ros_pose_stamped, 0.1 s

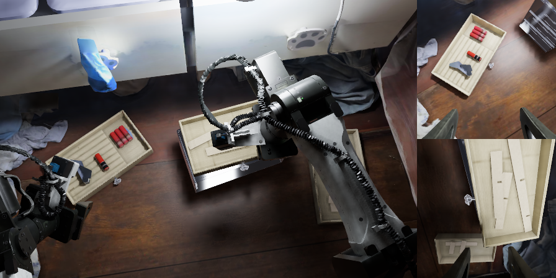R 380 -122 216, 12 6 -99, 99 2 12, 44. L 321 272 190, 48 -28 -83, -50 -87 0, 70. Camera 143 26 967, 32 -5 -95, -14 -99 0
right_pose: {position: {x: 0.3797, y: -0.1215, z: 0.2159}, orientation: {x: 0.696, y: 0.715, z: 0.063, w: 0.020}}
right_gripper: {position: 0.0444}
left_pose: {position: {x: 0.3208, y: 0.2716, z: 0.1905}, orientation: {x: 0.925, y: -0.244, z: 0.281, w: 0.076}}
left_gripper: {position: 0.0697}

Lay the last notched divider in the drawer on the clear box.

right_pose: {position: {x: 0.3514, y: -0.1472, z: 0.2162}, orientation: {x: 0.716, y: 0.694, z: 0.063, w: -0.035}}
right_gripper: {position: 0.0498}
left_pose: {position: {x: 0.3209, y: 0.2713, z: 0.1902}, orientation: {x: 0.925, y: -0.244, z: 0.281, w: 0.077}}
left_gripper: {position: 0.0703}
